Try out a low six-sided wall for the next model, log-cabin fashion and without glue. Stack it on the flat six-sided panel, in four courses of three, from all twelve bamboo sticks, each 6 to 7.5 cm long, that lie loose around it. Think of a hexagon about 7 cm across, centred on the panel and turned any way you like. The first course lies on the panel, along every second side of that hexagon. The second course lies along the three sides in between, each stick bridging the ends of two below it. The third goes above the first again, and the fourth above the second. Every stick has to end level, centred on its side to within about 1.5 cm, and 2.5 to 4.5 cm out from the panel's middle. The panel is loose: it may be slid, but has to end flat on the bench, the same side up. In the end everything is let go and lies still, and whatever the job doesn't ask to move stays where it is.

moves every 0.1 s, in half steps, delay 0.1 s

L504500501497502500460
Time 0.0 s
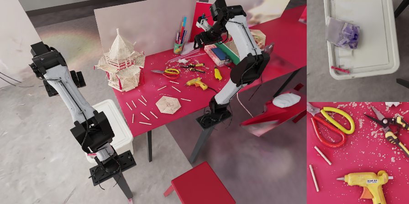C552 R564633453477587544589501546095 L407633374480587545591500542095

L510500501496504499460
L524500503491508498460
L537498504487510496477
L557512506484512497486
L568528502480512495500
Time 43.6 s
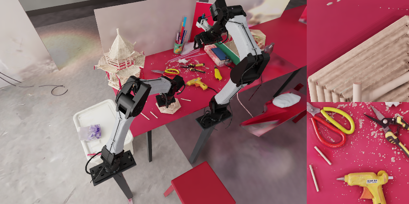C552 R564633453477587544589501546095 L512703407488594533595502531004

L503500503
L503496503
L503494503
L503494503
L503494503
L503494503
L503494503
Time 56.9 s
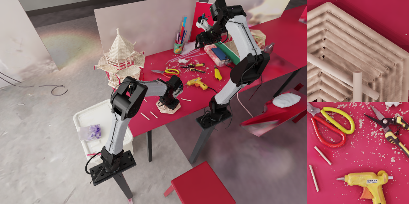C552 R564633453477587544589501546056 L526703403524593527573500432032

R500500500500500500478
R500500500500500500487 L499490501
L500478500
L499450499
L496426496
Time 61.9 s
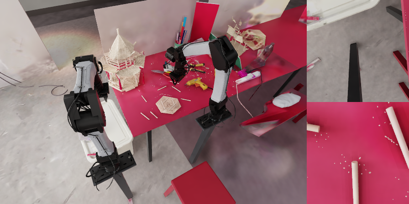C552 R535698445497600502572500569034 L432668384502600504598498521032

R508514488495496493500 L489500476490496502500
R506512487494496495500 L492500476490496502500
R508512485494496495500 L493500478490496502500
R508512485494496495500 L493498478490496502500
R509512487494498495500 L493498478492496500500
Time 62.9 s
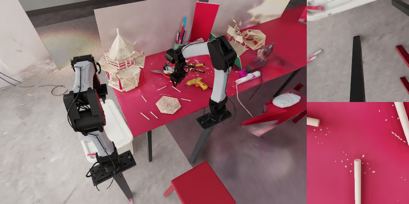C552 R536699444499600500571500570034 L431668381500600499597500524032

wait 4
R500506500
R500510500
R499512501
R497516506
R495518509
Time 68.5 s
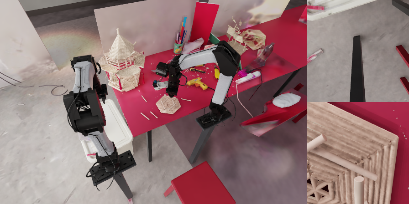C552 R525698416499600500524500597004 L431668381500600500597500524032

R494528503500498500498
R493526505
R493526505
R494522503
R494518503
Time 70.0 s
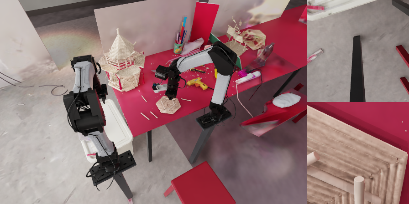C552 R524704417499600500522500597004 L431668381500600500597500524032

hold
R500500500500500497528
R500502500499500499528
R500502500499500499519
hold
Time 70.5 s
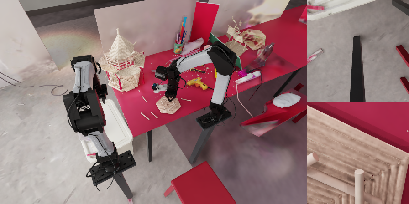C552 R524704417500600500522500597030 L431668381500600500597500524032

R500486500
R500474500
R499464504500488500500
R493454510501476501500
R484460529503464503500
R484470548501456501500
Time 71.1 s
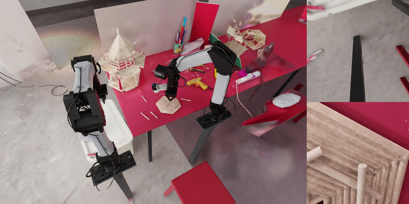C552 R524701418500600500514500599030 L431668381500600500597500524032

R481480569500454500500
R480490579500454497500
R482494567500458497500
R482492567499458499500
R480490570499456499500
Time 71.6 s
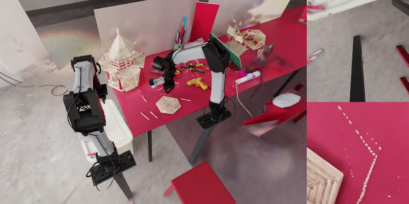C552 R519700432500600501490499599030 L431668381500600500597500524032

R482492567499462499500
R485504559499460499500
R491512543497458497500
R492516536497462497500
R493518526497462497500
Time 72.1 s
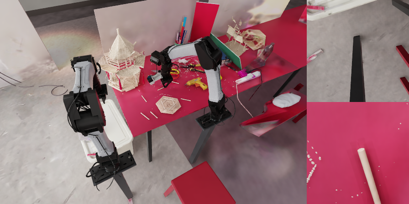C552 R516702445500600501468499595030 L431668381500600500597500524032

R494518519499464499500
R494516513500466500500
R494512513501474501500
R493510510500480503500
R495514509500486503500
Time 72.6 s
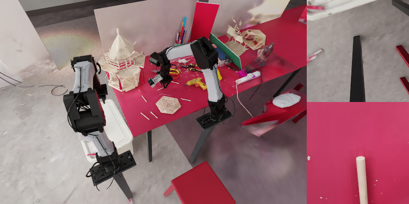C552 R515706447501600500451500587030 L431668381500600500597500524032

R497518506500488500500
R499518504500492500500
R501518501
R504514498
R504512498
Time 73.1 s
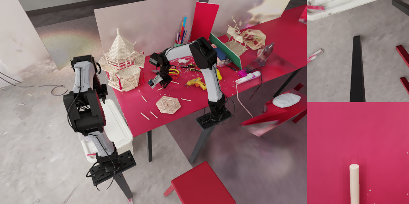C552 R515708448500600501446499584030 L431668381500600500597500524032

R504508498
R504508498
R506508497
R506506497
R506506497
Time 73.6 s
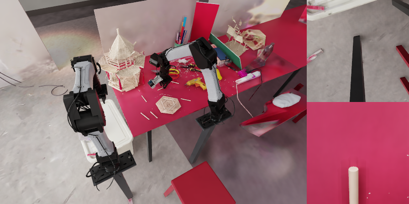C552 R515708447500600501446499584030 L431668381500600500597500524032

R504504498
hold
hold
hold
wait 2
R501500499500500500470
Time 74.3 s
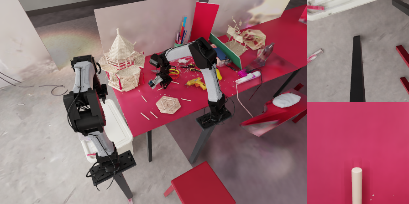C552 R515709447501600501446500584030 L431668381500600500597500524032

R500500500500500500470
R500502500500500500489
hold
R499484501
R497466503500500503500
R497436497502498504498
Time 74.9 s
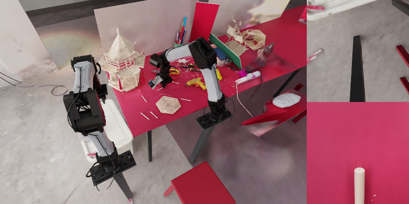C552 R515709447501600500446500584004 L431668381500600500597500524032

R495404493503494506498
R493396469506488508498
R492396447509482511498
R497424419506478508498
R502458402502478504498
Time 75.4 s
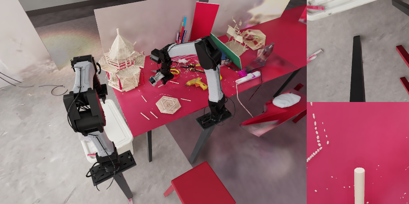C552 R515696442498600503441497581004 L431668381500600500597500524032

R508480402499480501498
R505486408500482503498
R500480416503484506498
R492476434505488510498
R488488451505490510498
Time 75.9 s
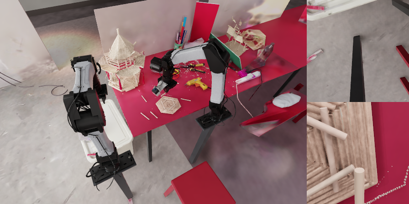C552 R519696422502600500429501571004 L431668381500600500597500524032

R488500465503494508498
R489502476503496508498
R488504486503498508498
R484504497503500508498
R484504499503502508498
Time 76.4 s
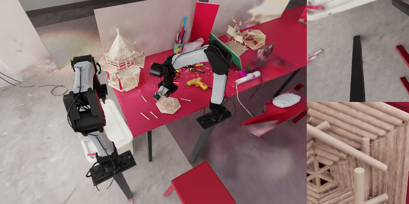C552 R519700418503600500426502568004 L431668381500600500597500524032

R484504499502502507498
R487508496
R490512496
R491514495500502503498
R491510495
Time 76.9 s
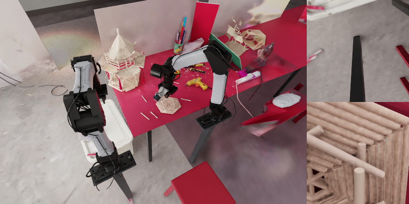C552 R519702418502600500426501568004 L431668381500600500597500524033

R489506498
R489502498
R490500496
R490498496
R491498495
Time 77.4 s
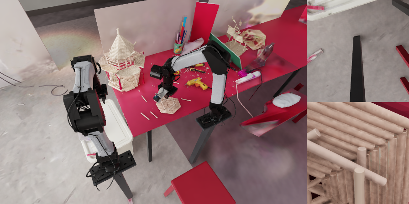C552 R519703418501600500427501568004 L431668381500600500597500524033

R491498495
R493498496
R497498497
hold
hold
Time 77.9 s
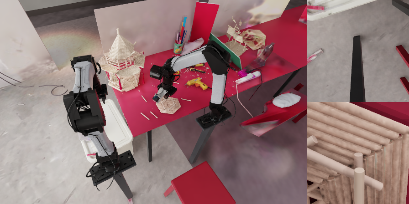C552 R518703418500600501427500568004 L431668381500600500597500524033

R499498499500498500528
R499500499500498500528
R500500500500498500519
hold
R500488500
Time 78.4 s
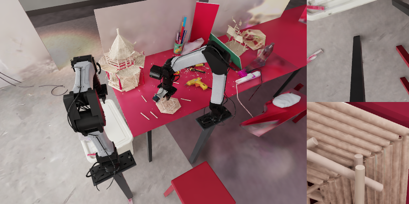C552 R518703417500600501427500568031 L431668381500600500597500524033

R500476500
R500466503500512500500
R500456506500524500500
R504460522501540501500
R513468536500550503500
R524476560501556501500
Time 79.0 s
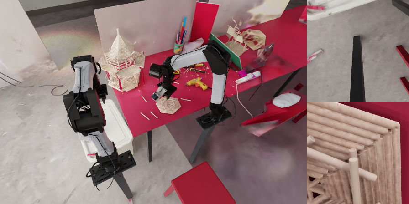C552 R518700419502600500436501577031 L431668381500600500597500524033

R531478579501560501500
R522478563503544503500
R522484563503540503500
R526490567500538500500
R525490565500536500500
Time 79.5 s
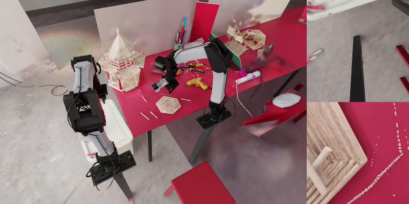C552 R524699431500600500462500592031 L431668381500600500597500524033

R527492578501540499500
R531494576501540499500
R528496568500536497500
R532494575500540497500
R534494576500542497500
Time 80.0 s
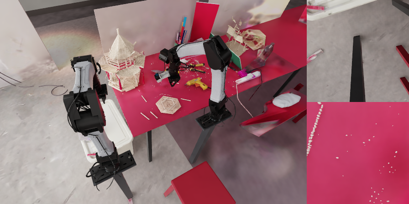C552 R529698445500600500486500599031 L431668381500600500597500524033

R529494564499536499500
R527510554499538499500
R522522544499540499500
R517524537499536499500
R507526534501536499500
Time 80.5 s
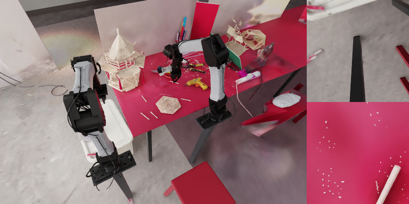C552 R534701455501600498510502600031 L431668381500600500597500524033

R502522531504536501500
R499522528506534503500
R500520527506532503500
R502516521504524501500
R504518514503520500500
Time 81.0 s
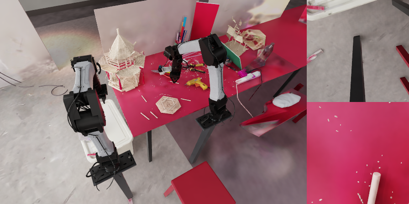C552 R534705458500600500527500596031 L431668381500600500597500524033

R505522510501516499500
R506526508501516499500
R507526507499512499500
R507524507500510500500
R506516508501506499500
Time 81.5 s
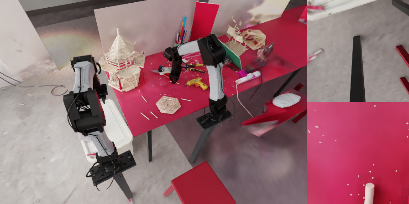C552 R534708458500600500533500594031 L431668381500600500597500524033

R506512508
R506508508
R506508508
R507508507
R507508507
R506506505
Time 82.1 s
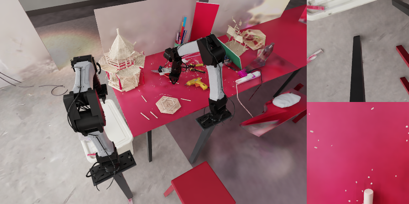C552 R534709458500600500534500594031 L431668381500600500597500524033

R506504505
R504502504
R503500503
hold
hold
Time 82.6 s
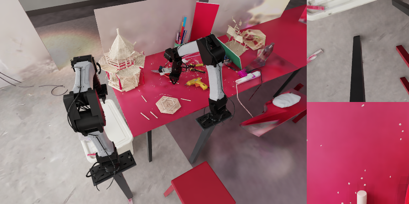C552 R534709459501600500535500594031 L431668381500600500597500524033

hold
R500500500500500500470
R500502500500500500470
R500502500499500501489
hold
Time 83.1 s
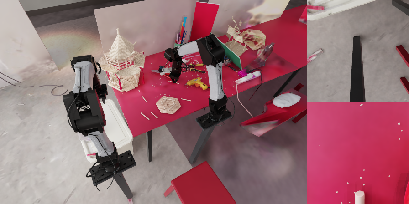C552 R535709459501600500535499594004 L431668381500600500597500524033

R500486500
R497468500501500501500
R496436496503512503498
R494404492504524504498
R489390474507536507498
R486390453509546508498
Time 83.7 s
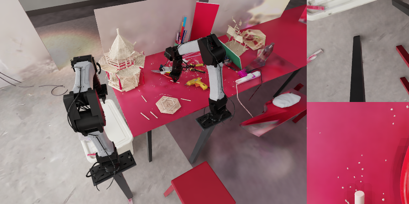C552 R535703458501600500544500590004 L431668381500600500597500524033

R485422424505546507498
R487456404500544503498
R494482405496540502498
R493488410497540503498
R489482414502542504498
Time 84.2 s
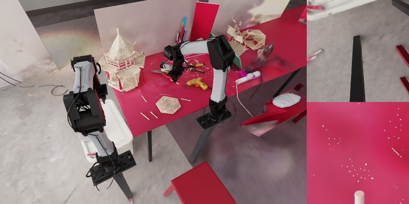C552 R533696443500600501564499577004 L431668381500600500597500524033

R483480417503540506498
R479478419503542508498
R479482419503542508498
R482484422503542508498
R480484420503546508498
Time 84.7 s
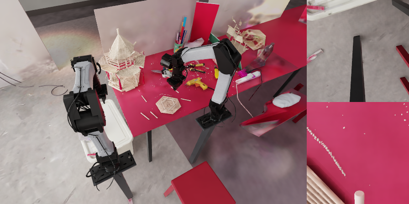C552 R531695425501600500579499562004 L431668381500600500597500524033

R481484426503548508498
R484484443503542508498
R487498458502542507498
R490510472502542507498
R489514476502536507498
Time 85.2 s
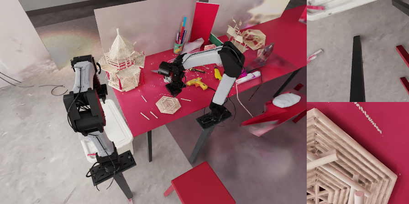C552 R529696413501600500591500541004 L431668381500600500597500524033

R489514485502526507498
R487512494503516506498
R489512498502510504498
R491512498
R493514496
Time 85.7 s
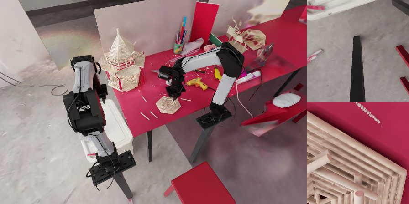C552 R529700412500600500596500529004 L431668381500600500597500524033

R496514496500500500498
R496512496
R496508496
R496504496
R493502496
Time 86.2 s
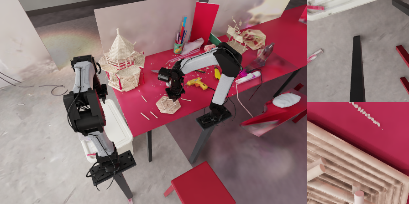C552 R529703412501600499596499529004 L431668381500600500597500524033

R493500496
R496500496
R496498496
R497498494
R496496496
R496496496
